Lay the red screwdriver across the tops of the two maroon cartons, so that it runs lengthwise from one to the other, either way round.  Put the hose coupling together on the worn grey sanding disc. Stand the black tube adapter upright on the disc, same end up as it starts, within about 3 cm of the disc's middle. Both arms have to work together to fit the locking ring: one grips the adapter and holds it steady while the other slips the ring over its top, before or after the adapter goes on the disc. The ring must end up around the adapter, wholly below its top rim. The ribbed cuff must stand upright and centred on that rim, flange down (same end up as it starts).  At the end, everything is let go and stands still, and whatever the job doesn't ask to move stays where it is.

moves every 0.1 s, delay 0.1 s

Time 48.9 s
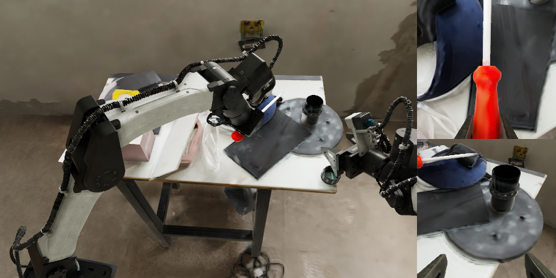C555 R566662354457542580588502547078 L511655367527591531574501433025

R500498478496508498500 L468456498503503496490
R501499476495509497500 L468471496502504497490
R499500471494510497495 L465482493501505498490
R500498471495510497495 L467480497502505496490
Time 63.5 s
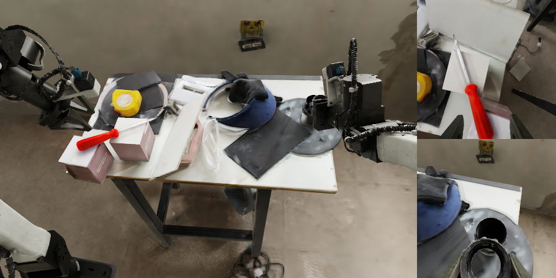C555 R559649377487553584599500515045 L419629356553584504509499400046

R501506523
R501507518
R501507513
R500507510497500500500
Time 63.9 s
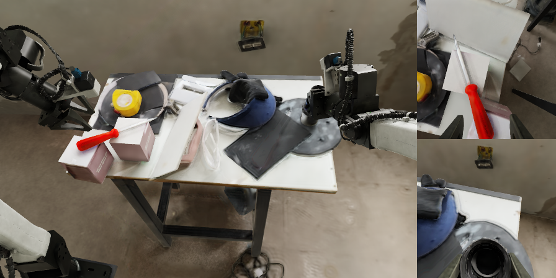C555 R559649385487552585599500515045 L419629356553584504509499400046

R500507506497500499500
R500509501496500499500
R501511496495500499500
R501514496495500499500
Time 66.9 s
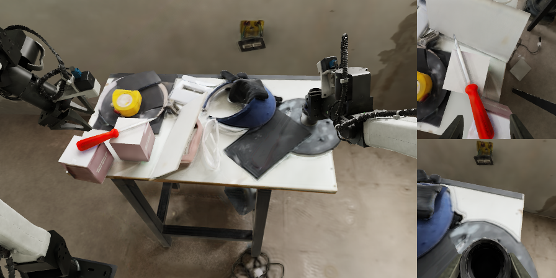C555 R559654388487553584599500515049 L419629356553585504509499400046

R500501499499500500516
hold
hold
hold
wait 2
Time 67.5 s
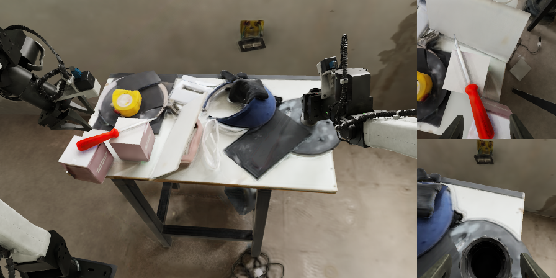C555 R559655387487554583599500515069 L419629356553585504509499400046

R501494495
R501489489
R503481478
R504471469
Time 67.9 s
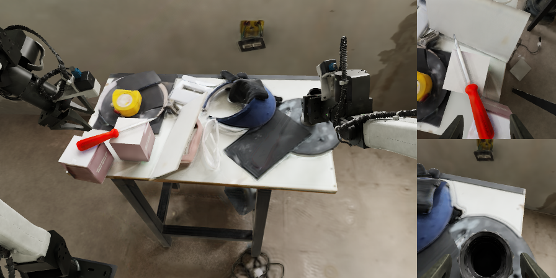C555 R559657385487556582599500515069 L419629356553585504509499400046

R505459465505500500500
R505454468507500501500
R504462475507500501500
R503473478505500500500
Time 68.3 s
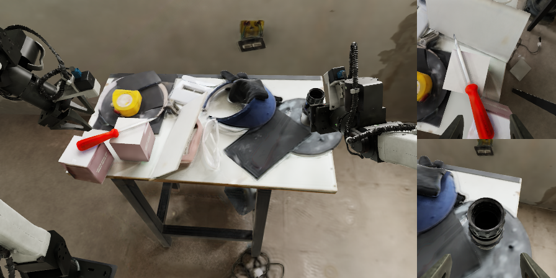C555 R561652375487557581599500515069 L419629356553585504509499400046

R503480480503500500500
R503480481503500500500
R503477484504500500500
R502476487505500500500
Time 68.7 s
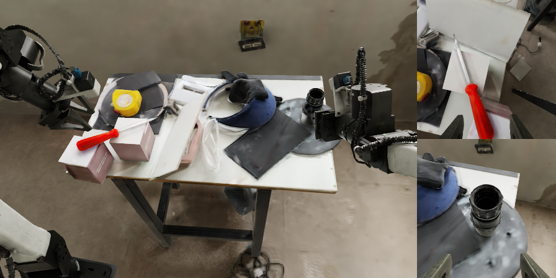C555 R562651368487558580599501515069 L419629356553585504509499400046

R502478491505500500500
R502480491505500500500
R502481491505500500500
R502480490505500500500
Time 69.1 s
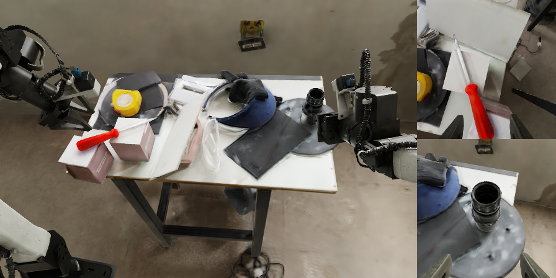C555 R562650365487558581599501515069 L419629356553585504509499400046

R502478491505500500500
R502478494505500500500
R501480496505500500500
R501482497505500500500
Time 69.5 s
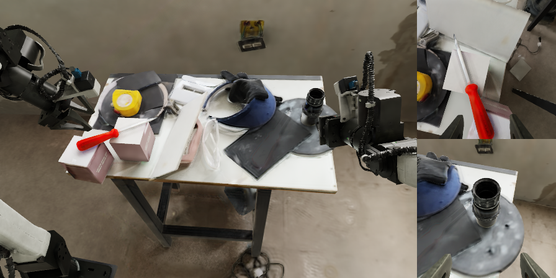C555 R563649363487557581599501515069 L419629356553585504509499400046

R501483498505500500500
R501482498505500500500
R501480499505500500500
R501482500505500500500
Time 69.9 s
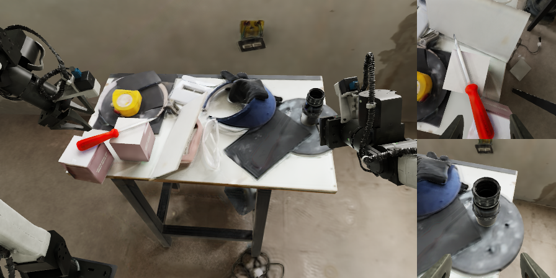C555 R563648363487557581599501515069 L419629356553585504509499400046

R501489500503500500500
R501497500
hold
hold
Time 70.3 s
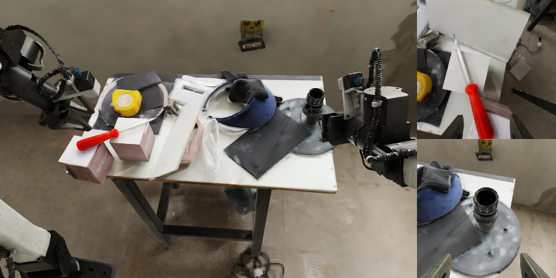C555 R563644363487554583599500515069 L419629356553585504509499400046

hold
hold
hold
hold
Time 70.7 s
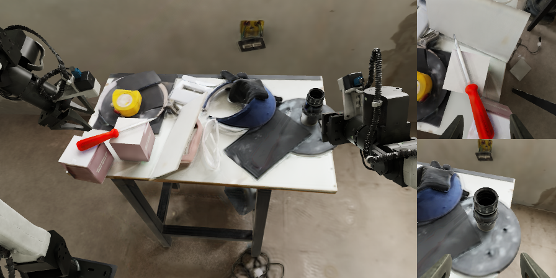C555 R563644363487554583599500515069 L419629356553585504509499400046

hold
hold
hold
hold
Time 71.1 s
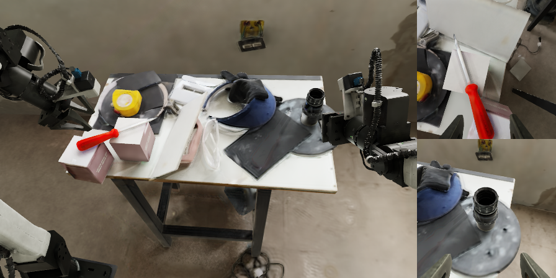C555 R563644363487554583599500515069 L419629356553585504509499400046

hold
hold
hold
hold
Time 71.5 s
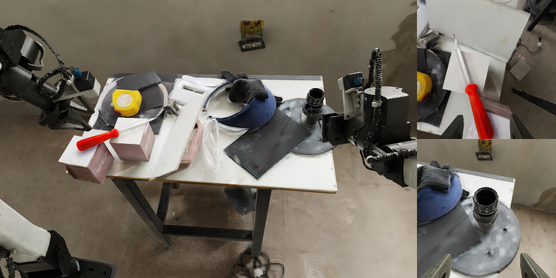C555 R563644363487554583599500515069 L419629356553585504509499400046

done
